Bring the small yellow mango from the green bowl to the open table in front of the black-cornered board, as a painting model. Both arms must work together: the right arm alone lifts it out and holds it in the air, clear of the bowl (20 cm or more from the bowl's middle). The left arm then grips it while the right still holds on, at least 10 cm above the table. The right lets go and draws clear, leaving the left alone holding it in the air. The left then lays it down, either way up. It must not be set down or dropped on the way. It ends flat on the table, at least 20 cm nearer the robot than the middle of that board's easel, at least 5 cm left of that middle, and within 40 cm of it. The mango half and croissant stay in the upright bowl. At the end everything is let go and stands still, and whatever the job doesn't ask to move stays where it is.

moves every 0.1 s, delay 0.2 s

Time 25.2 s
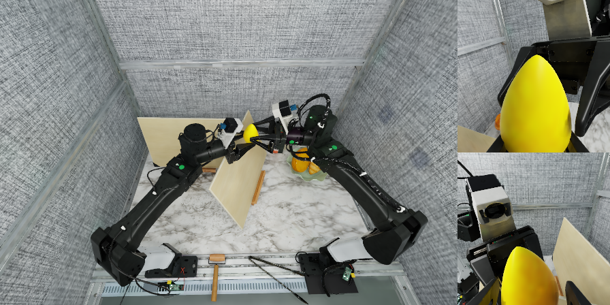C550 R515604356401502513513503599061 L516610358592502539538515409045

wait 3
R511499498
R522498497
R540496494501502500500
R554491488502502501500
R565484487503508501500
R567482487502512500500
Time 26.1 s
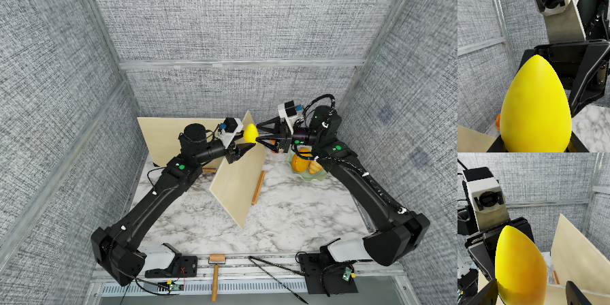C550 R522605358401502516516504599062 L516610358592502539538515409045

R557483490500513500500
R547488493499513500500
R530493495498509500500 L487501500498498503500
R518495495498506500500 L474500501497496506500
R507496493 L450503499495491511500
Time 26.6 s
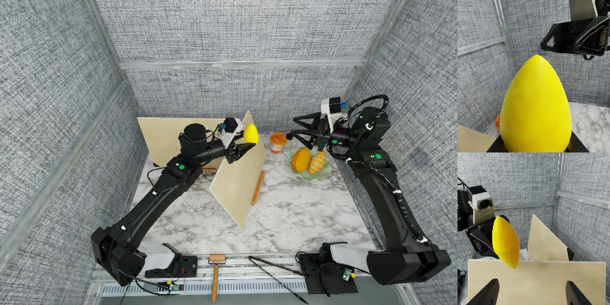C550 R549599359407500537537501593062 L516610358592503539538515409045

R502495492 L428501496494486515500
R500494491 L419512488492484519500
R500494491 L421527482488485522500
R500493491 L431553478482487524500
R500493492 L438571477477488525500
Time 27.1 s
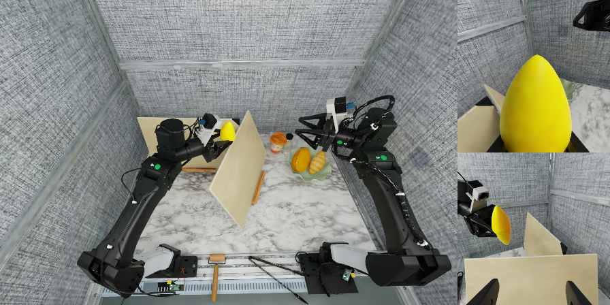C550 R551600359409501540540504591062 L493611360582518555553515416045

R500493493 L447582474474490525500
R500494495 L451585471474491524500
R500496497 L454589469474493524500
R500497498 L455589467474494524500
R500499500 L456586465474495523500
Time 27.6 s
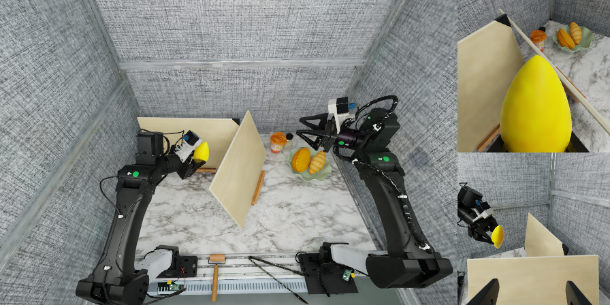C550 R551598357408501540540503592062 L470633353562553558563511423045

L457583464475495523500
L456579462476496523500
L455577461476497523500
L453574460476497523500
L452573460475497523500
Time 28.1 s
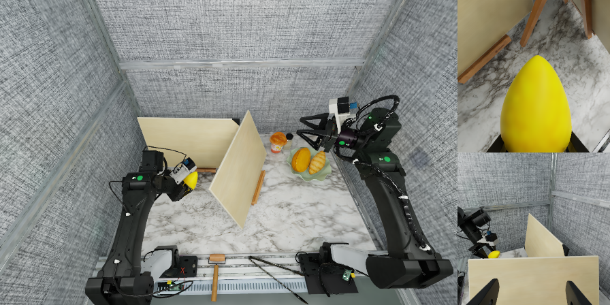C550 R551598357408501540540503592062 L454665342539583540567504426045

L455570462475498522500
L457567464475498521500
L464562470477499518500
L468556475480499517500
L479547484488500512500
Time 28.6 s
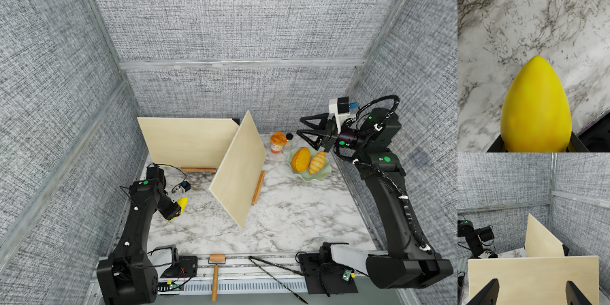C550 R551598357408501540540503592062 L438693329514598512571498429045

L486541490494500508500
L492533494498500504500
L495527496
L496521497
L497517495
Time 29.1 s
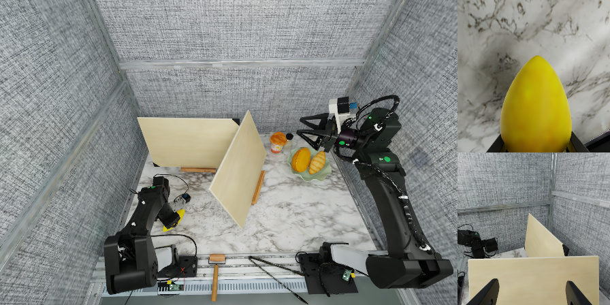C550 R551598357408501540540503592062 L433710325503600500571498430045

L498513493497500501500
L498511491496500500500
L499508490496500500500
L499507488495500500500
L499506487495499500500
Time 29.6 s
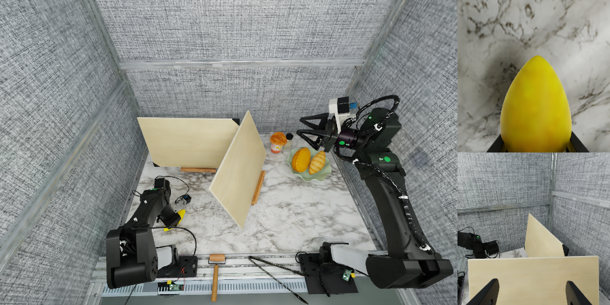C550 R551598357408501540540503592062 L432714327502600502571500429045

L499506486495499500500
L499506486495499500500
L500505486494499500500
L500504488495500500500
L500502491496500500500
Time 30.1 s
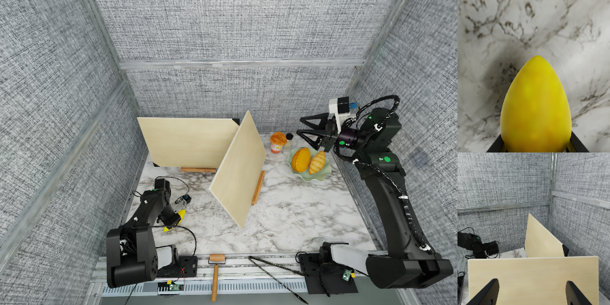C550 R551598357408501540540503592062 L432715327502600502571500429045

L500502492497500500500
L500501495
L500500497
hold
hold
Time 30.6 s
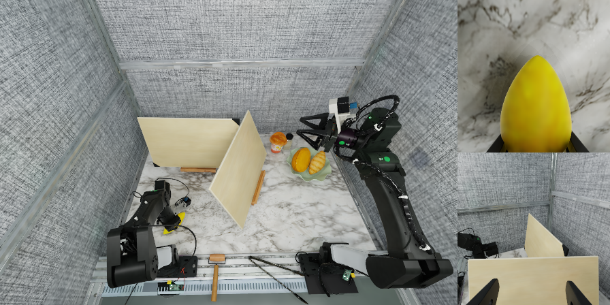C550 R551598357408501540540503592062 L432716324502600499571498430045

hold
hold
hold
L500499501500500500525
L500499501500500500525
L500499501500500500515
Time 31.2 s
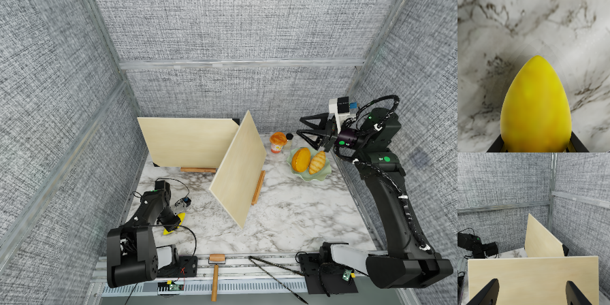C550 R551598357408501540540503592062 L432716324502600498571497430050

hold
hold
hold
L500485502
L500470502
L500449500
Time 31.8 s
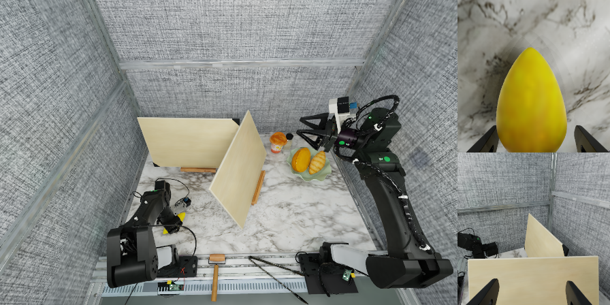C550 R551598357408501540540503592062 L432715324502600497571497430069

L500435496
L501432488
L502435482497500499500
L502459480495500499500
L503480483495500499500
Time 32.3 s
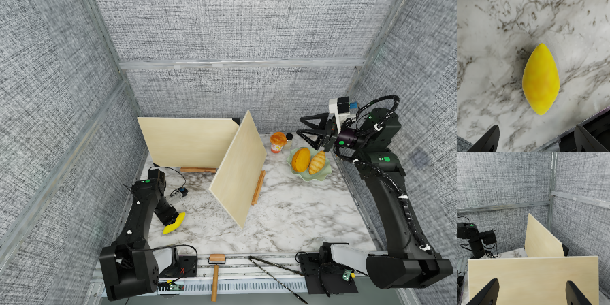C550 R551598357408501540540503592062 L431694327501600503571501430069

L503495486495500499500
L502498492
L501498497
L500498499
L500498501
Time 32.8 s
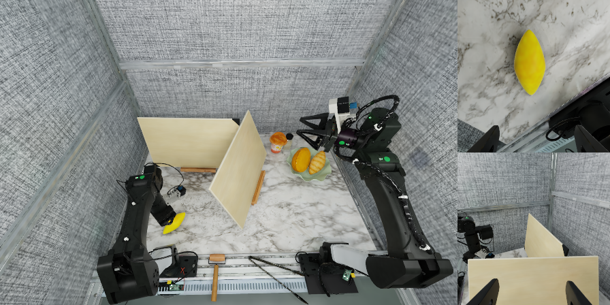C550 R551598357408501540540503592062 L432687322502600498571497430069

L500498501
L500498502
L500498502
L500498502
hold
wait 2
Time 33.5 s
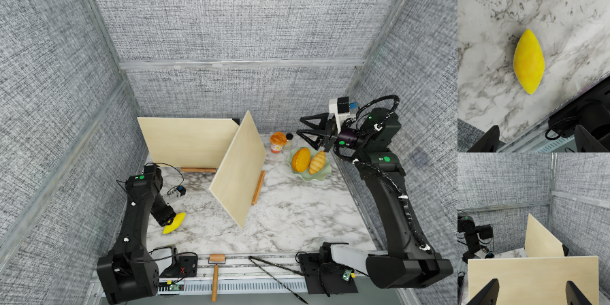C550 R551598357408501540540503592062 L432687322502600498571497430069

hold
hold
hold
hold
hold
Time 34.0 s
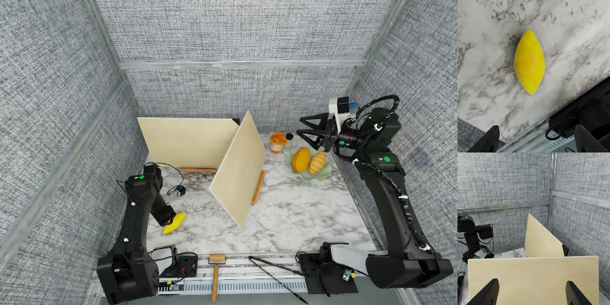C550 R551598357408501540540503592062 L432687322502600498571498430069

hold
hold
hold
hold
hold
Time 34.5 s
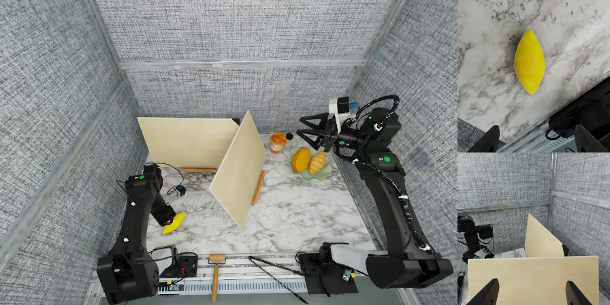C550 R551598357408501540540503592062 L432687322502600498571498430069

hold
hold
hold
hold
hold
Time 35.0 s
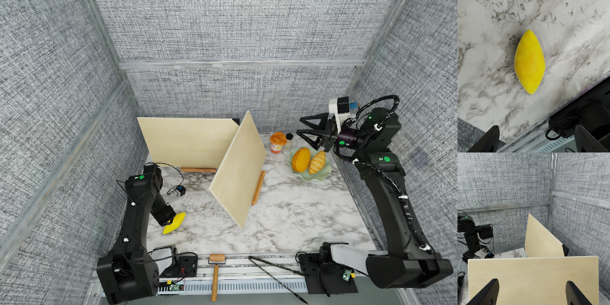C550 R551598357408501540540503592062 L432687322502600498571498430069

done
